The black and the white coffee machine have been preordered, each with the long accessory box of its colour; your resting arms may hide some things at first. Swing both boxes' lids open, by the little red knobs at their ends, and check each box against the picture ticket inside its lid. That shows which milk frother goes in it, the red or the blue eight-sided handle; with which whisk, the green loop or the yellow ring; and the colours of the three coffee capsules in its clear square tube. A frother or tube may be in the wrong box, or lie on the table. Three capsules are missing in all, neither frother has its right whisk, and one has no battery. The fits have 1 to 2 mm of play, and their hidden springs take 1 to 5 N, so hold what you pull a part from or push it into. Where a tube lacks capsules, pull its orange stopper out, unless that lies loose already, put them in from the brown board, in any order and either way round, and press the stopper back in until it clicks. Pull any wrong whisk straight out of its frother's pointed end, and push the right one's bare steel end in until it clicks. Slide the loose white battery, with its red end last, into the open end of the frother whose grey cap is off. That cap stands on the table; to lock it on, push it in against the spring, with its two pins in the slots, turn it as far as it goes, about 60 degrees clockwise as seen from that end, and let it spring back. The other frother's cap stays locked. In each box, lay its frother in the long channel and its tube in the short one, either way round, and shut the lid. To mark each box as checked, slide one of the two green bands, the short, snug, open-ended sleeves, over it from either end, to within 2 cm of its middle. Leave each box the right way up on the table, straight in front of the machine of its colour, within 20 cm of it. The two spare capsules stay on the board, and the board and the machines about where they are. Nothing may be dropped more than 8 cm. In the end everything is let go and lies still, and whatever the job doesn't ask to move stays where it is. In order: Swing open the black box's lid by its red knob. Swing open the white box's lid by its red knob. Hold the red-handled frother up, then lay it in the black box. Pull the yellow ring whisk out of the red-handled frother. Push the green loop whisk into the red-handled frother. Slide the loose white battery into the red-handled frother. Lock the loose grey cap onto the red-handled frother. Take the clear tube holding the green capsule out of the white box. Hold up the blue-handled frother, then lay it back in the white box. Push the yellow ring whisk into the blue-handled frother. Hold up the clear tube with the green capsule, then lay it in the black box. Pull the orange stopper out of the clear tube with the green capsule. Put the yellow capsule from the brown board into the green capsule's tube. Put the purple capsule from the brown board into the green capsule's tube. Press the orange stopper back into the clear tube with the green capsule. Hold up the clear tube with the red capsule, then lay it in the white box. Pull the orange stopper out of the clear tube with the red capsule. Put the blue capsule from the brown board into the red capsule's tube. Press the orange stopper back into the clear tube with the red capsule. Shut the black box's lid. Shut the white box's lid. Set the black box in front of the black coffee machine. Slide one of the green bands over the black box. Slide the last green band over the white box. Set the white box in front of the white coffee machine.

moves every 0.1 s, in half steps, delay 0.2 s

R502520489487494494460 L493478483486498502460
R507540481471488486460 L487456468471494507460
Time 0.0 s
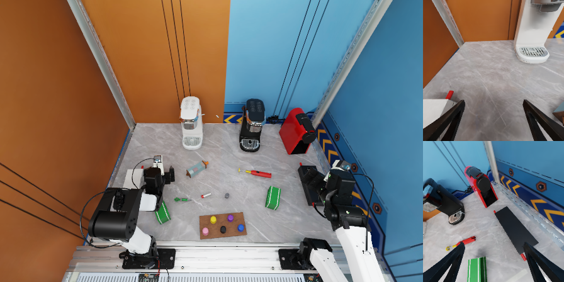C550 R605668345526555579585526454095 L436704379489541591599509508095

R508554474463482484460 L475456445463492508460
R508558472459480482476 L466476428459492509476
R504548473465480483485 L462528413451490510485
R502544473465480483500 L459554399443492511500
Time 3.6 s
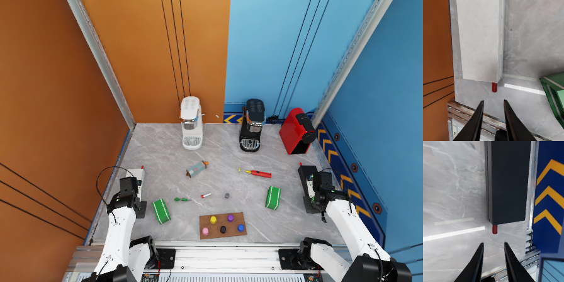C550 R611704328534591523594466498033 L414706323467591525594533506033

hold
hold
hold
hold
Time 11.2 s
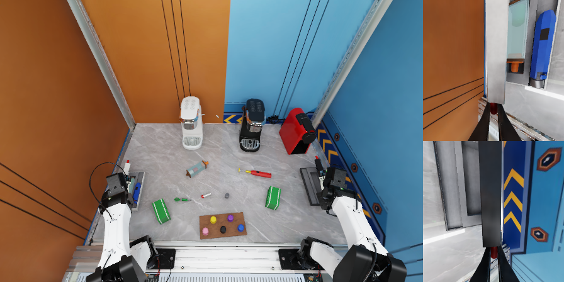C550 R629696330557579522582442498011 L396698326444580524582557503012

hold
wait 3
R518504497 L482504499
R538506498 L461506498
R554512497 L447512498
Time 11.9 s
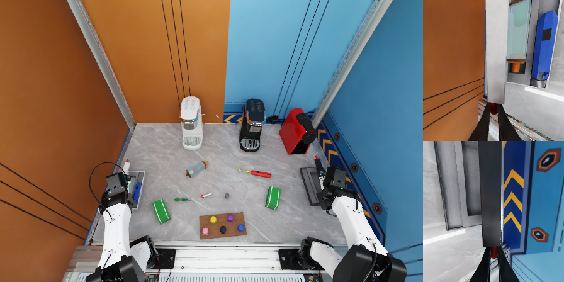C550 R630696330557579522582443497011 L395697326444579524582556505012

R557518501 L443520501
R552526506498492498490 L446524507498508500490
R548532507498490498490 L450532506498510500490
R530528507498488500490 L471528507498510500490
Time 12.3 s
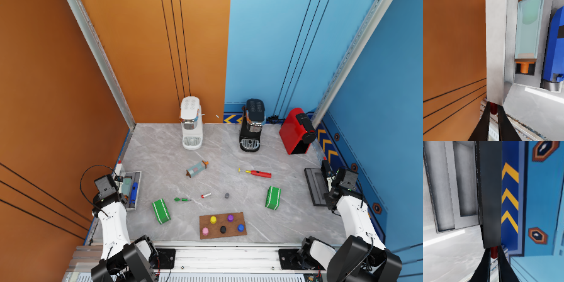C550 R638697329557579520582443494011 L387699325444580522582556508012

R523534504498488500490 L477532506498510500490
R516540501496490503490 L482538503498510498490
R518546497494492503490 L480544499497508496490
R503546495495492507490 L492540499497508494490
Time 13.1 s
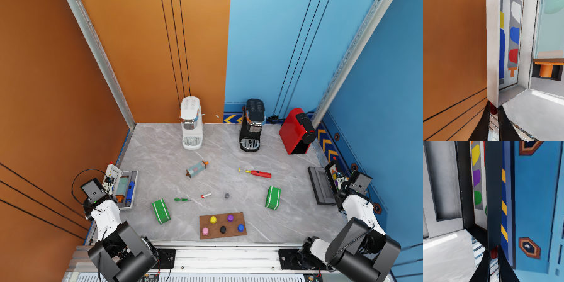C550 R650699330563575521577437493011 L376702326440576523579560507012

R481560495494488515490 L510550496496508488490
R479562495495488517490 L510552498496506488490
R473560496495488517490 L516548497496506486490
R469558497495488519490 L520544497496508486490
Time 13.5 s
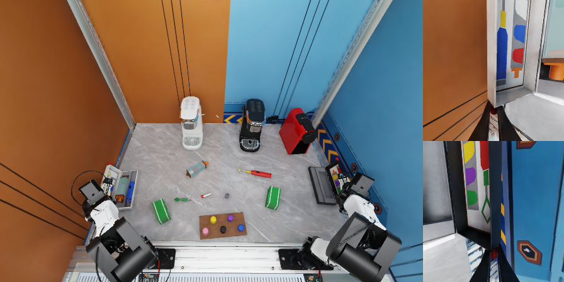C550 R653700330565574520576435492011 L373704326439576523579561507012

R465554496495488519490 L525542494496508486490
R463554494493488521490 L525542494496508486490
R464552492493490519490 L525542494496508486490
R464552490491490520490 L525540494495508485490
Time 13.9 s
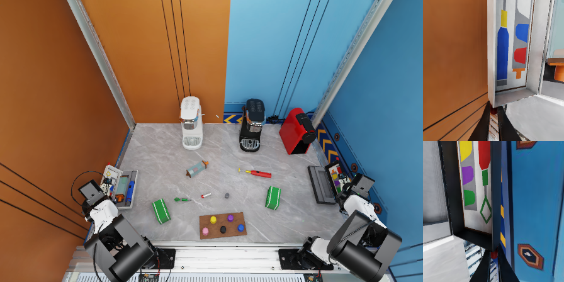C550 R654701331564573522576435493011 L373704326438575524578562507012

R466550487491492520490 L527538494495506485490
R465548485489492520490 L528536496495506485490
R469540483488494516490 L527534494494506485490
R477530481488496512490 L527532494494506485490
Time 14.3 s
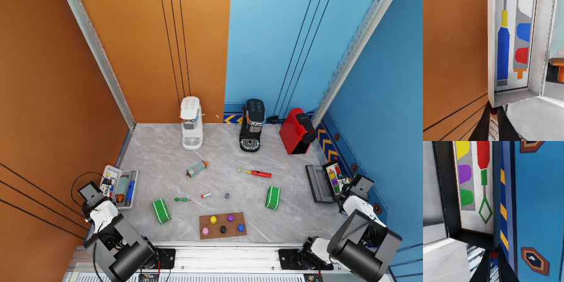C550 R652704332561575525579439494011 L372705326438574525578562508012

R485520482491500508490 L527530494494506485490
R492510487492500503490 L527528492494504487490
R498504490 L520522489492502489490
R503500493 L515514490493500493490
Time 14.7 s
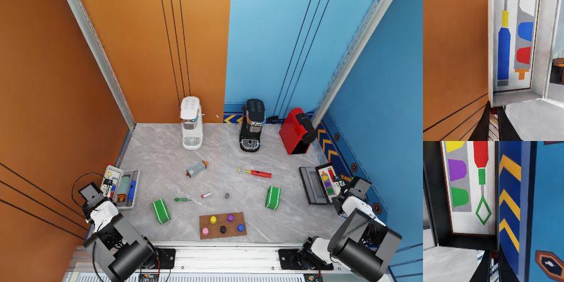C550 R649707330556579524582443497011 L374707326441577527580559507012

R503496495 L507506491493500497490
R503496495 L501502492492500501490
R503496495 L497498494492500503490
R503496495 L495496495492502503490
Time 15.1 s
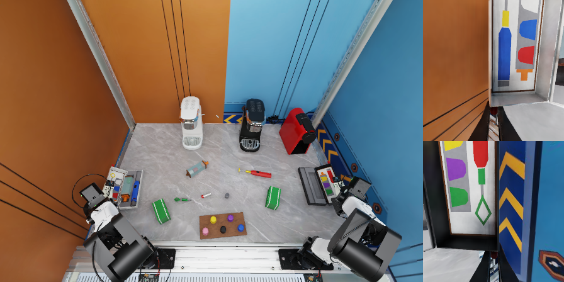C550 R649708330556580524582443497011 L376709326444579526583556508012

R504496497 L495496495493502505490
R504498497 L493496495495502505490
R504498497 L493496495495502505490
R504498497 L493496495495500505490
R504498497 L493496495495500505490
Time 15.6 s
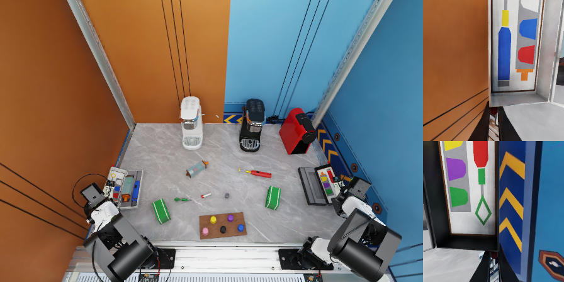C550 R649708330556580523582443497011 L376709326445579526583556507012

R504498497 L495496495
R504498497 L495496497
R504498497 L495496497
R502498498498500498536 L495496497498500502521
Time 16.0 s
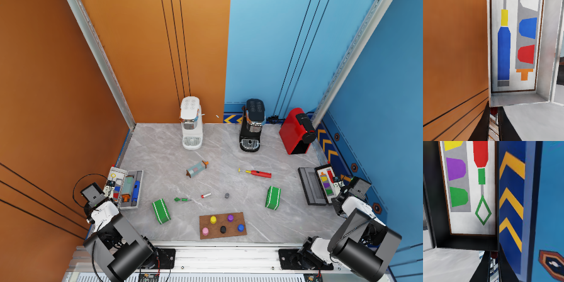C550 R649708330556580523582443497011 L376709326444579526582556506012

R502498498498500498536 L495496497498500502521
R502496502502502498527 L496496499502498502517
R506490511508502499500 L485486510511492504500
R506490515510502498500 L486484512513492504500
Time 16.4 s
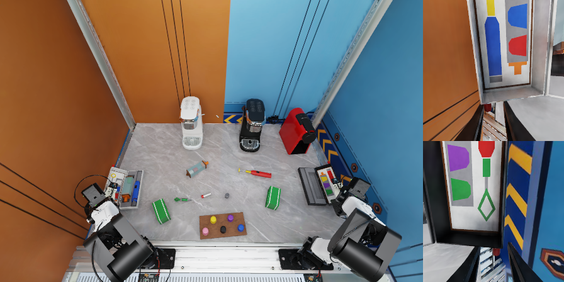C550 R648709328556581519582443501046 L378711324447582522584555498031

R506490515510502498500 L486484512513492504500
R506490515510502498500 L486484512513492504500
R504492514510502498500 L485486510511494504500
R504492512508502499500 L489486510509496505500
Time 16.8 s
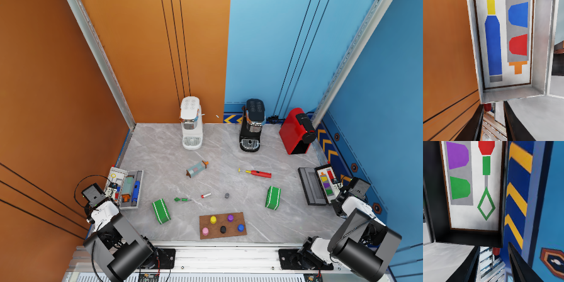C550 R649708328556580520582443501046 L377711324446581522584555501031

R484472503506500501500 L511468502507500503500
R465452494 L534450495
R449442498505506505500 L556438497501504496500
R444448505503514508500 L573440500496508486500
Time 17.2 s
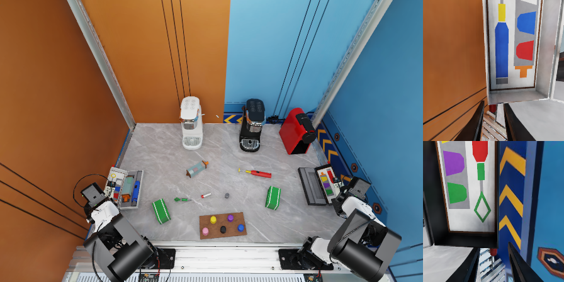C550 R646703330557578524581442497046 L378704326443578527582558505031

R448468502498520512500 L578460495489510480500
R447492496495530517500 L588482490483512472500
R446502494495540519500 L598496490481514471500
R451508498495540517500 L594502491481516471500
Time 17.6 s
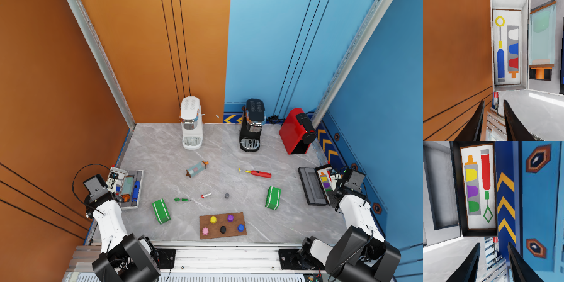C550 R638696335555580525584446490046 L388694330449580532584553500031

R453510497496544515500 L596498495483516470500
R453506497498548514500 L596494495485516468500
R457504499500546512500 L593492497485518470500
R457502499500546512500 L595492497485518468500
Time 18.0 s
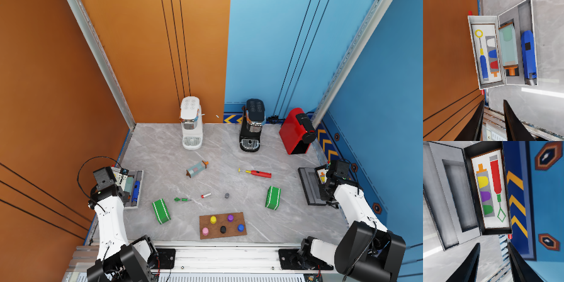C550 R629697339550585518586454476046 L401691333461586533589544490031

R457502499500548512500 L597496497483518468500
R459500498498544511500 L592498495483518470500
R458500501498544511500 L594494495483518470500
R455500499498546511500 L594492495483518468500
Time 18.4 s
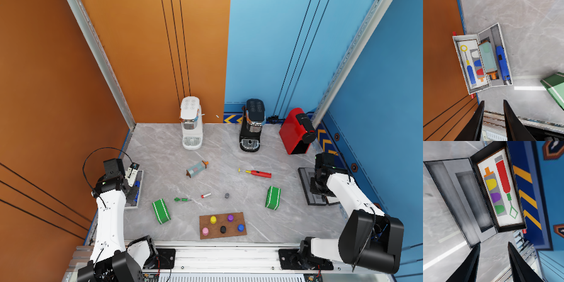C550 R621697344546588512583462459046 L414687337475591533592533479031

R457502499498542511500 L590492496483518470500
R455502499498542511500 L590490496483518470500
R451502500498542512500 L592490493483520470500
R453502499496540513500 L588490494483520472500
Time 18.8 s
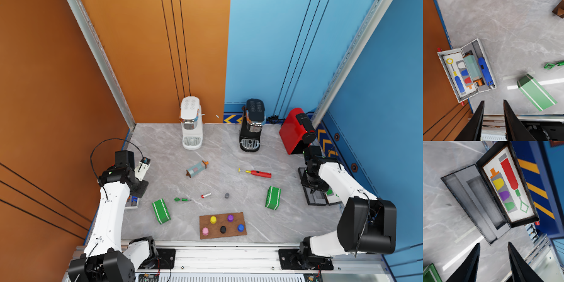C550 R614697348543590508577468445046 L425684340487594533593523470031

R452504502496540513500 L590488494483520470500
R449504500494542515500 L592486493483520470500
R451504500494538513500 L586486494483520472500
R449502500494540513500 L588486494483520472500
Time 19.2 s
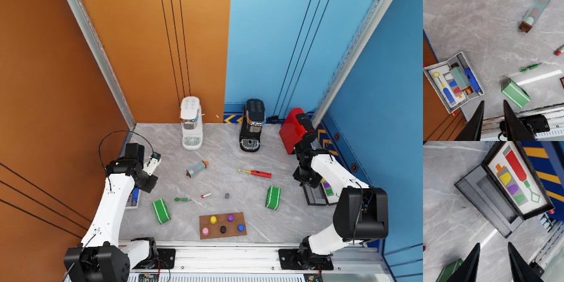C550 R606697353537593505568476431046 L438680343502595530591511460031

R449502498494540513500 L590484494481522473500
R453502497494538513500 L586486492481520473500
R453504497494538513500 L588484494483522472500
R451504498492540513500 L588482494483522472500
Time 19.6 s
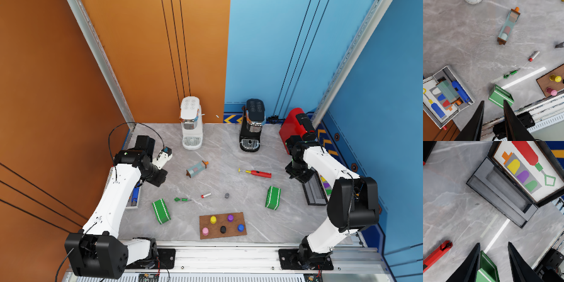C550 R597697358530595503556485419046 L451676347516595527587499450031

R453504497492536511500 L586482492484522474500
R451504500492538511500 L588480494483522472500
R451504498492538511500 L588482492481524473500
R455504499492536511500 L584482493482522475500
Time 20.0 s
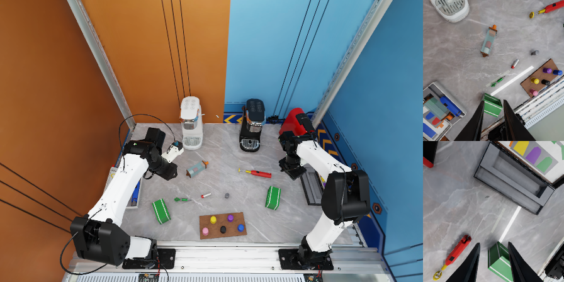C550 R588697363521598501541492409046 L465672351531593521580487441031

R453506499492536511500 L586480492481524473500
R453506499490538512500 L588478492483524472500
R455506499490536512500 L582480491484524474500
R453506499492536511500 L586478490484524474500
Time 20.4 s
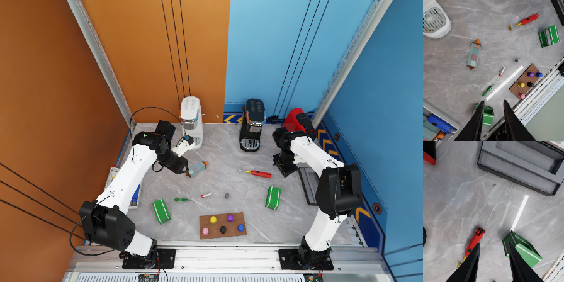C550 R580696368513599502525498403046 L477668354543589515571477434031

R453506497492538511500 L586478492481526473500
R455506499489536510500 L582478491482524475500
R454508501490536512500 L584478491481526473500
R454510501489536510500 L583478489482526475500
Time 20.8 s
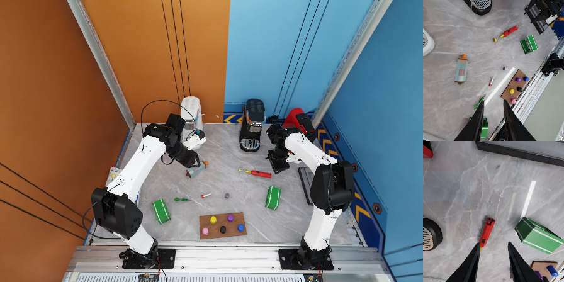C550 R571696372505600503508503400046 L490664358554584508561467428031

R455512499489534510500 L581478489484526474500
R463526498491526506500 L568482485484524476500
R475538494488520502500 L554486481485522480500
R485544492488514500500 L544488481485520484500
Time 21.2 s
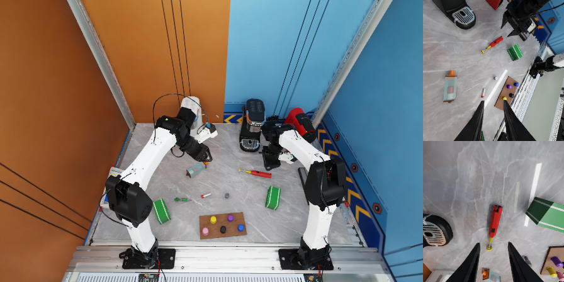C550 R564697376499600504492504400046 L501660360563577500550459424031

R489544494489508498500 L537490480486518488500
R492538491489506498500 L531494477486516490500
R494534489489504498500 L524498476486514490500
R497536484489502496500 L521500476487514492500
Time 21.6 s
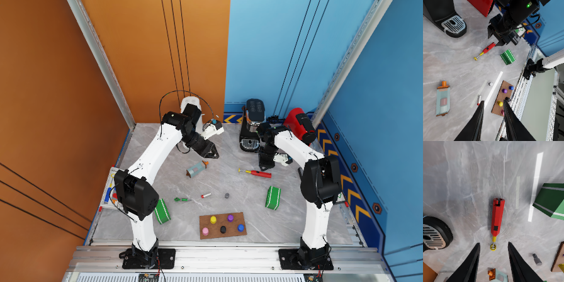C550 R561701378497600505487504401046 L506658362567574496545456422031

R499536484487502496500 L521500478489514492500
R499538482487500494500 L523500480489514492500
R501538480487500494500 L521500478489514492500
R503532479487500494500 L517502477489512494500
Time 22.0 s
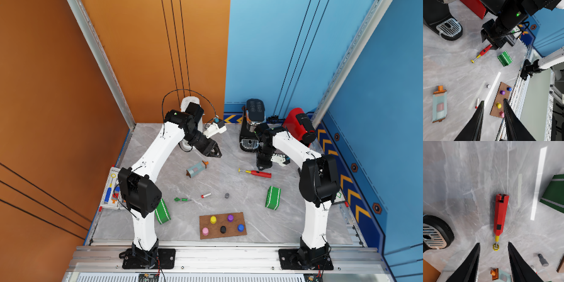C550 R559703379496600506485505401046 L509657362569572494542454422031

R506526477487500494500 L510504476489510496500
R510524476487500494500 L508504474489510498500
R510524474485498494500 L506506477489508498500
R512524474485498494500 L506506477491508497500
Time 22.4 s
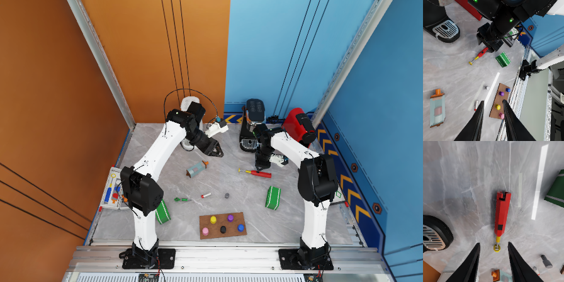C550 R558704379496600506485506401046 L510657362570571493540453421031

R512524472485498492500 L504506477491508497500
R512522474485498494500 L505508479491508497500
R511514478489498494500 L501508484492506499500
R508506485493498495500 L500510490494504499500
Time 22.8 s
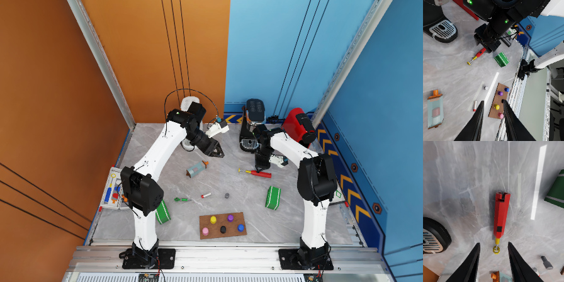C550 R559706378496600503485502401046 L511656360570570490538452421031

R505500491 L499508496
R504498497 L500506498
hold
hold
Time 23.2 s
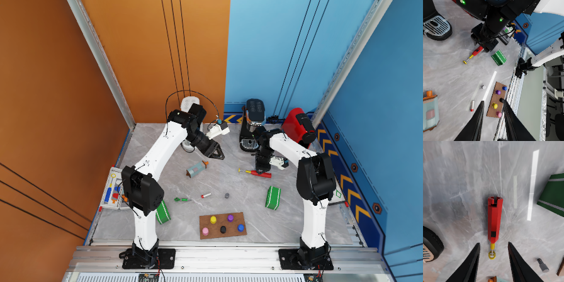C550 R559707376498600499485499401046 L511657359571570487536449422031

hold
hold
hold
hold
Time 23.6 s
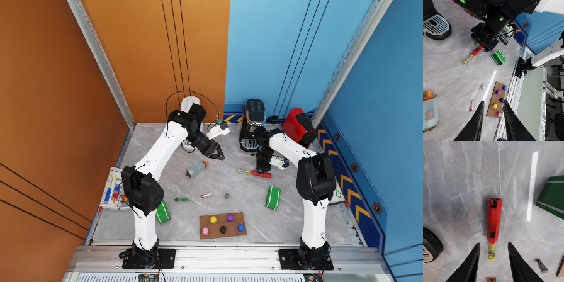C550 R560707376499600499485499401046 L511657359571570487536449422031

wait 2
R496508503
R495518505
R493528505
R493538505500498502500
R495532505
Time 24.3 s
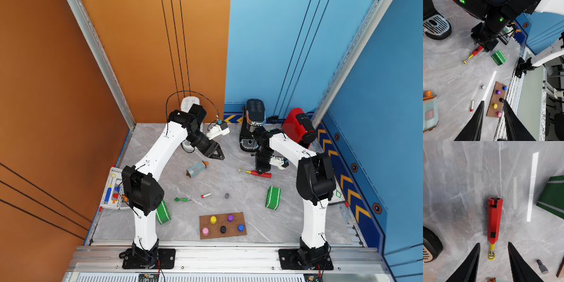C550 R559708376499600500486499401046 L511657359571570487536449422031

R497528507
R497524507
R497524507
R497526505
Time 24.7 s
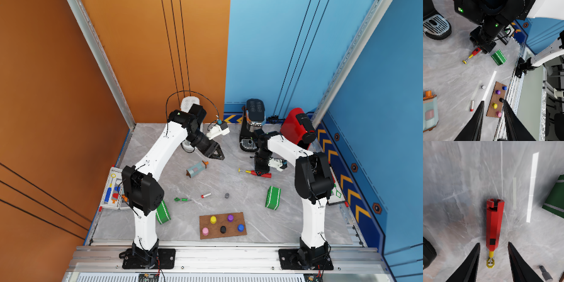C550 R559712376499600499487499401046 L511657359571570487536449422031

R497526507
R497528505
R497524505
R497518505
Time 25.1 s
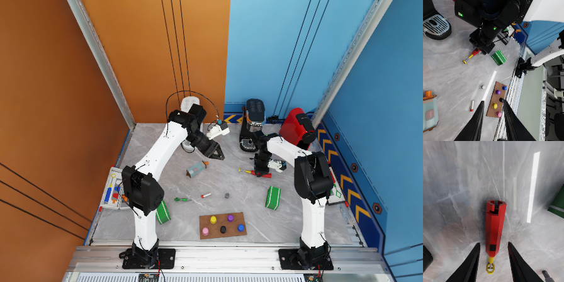C550 R559715376499600499487499401046 L511657359571570487536449422031

R497512505
R497508505
R498508502
R498508502
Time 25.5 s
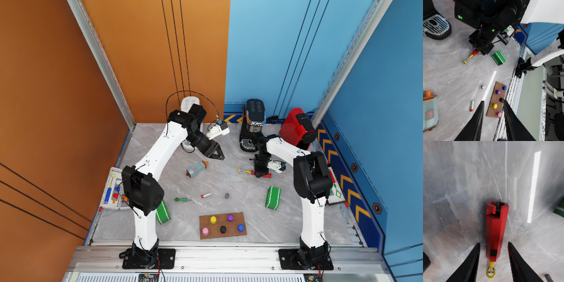C550 R559716376499600500487499401046 L511657359571570487536449422031

R498506500
hold
hold
hold
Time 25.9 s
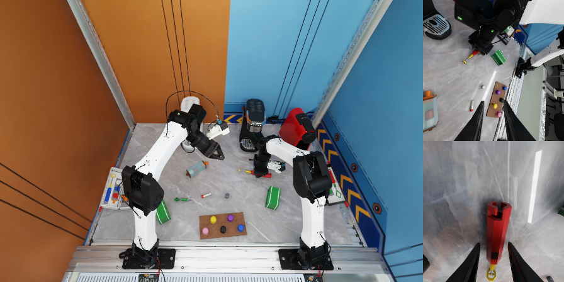C550 R559717377499600500487500401046 L511657359571570487536449422031

hold
R500498498500502500460 L502506498
R500498500500502500460 L507514495
R500498500500502500474 L511518494
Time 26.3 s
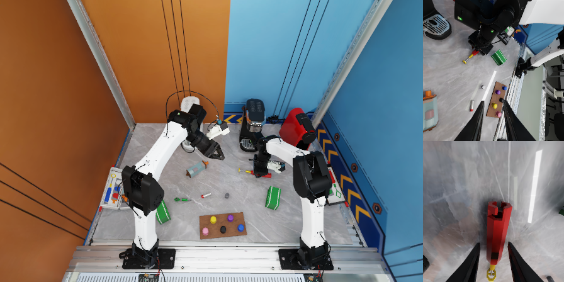C550 R559717376498600500487500401027 L511658359570570487536449422031

R500498498500500500476 L515512494
R500470498500500500476 L517504493508500497500
R500440498500500500476 L517502495510500496500
R495412493506498501490 L516502497510500496500
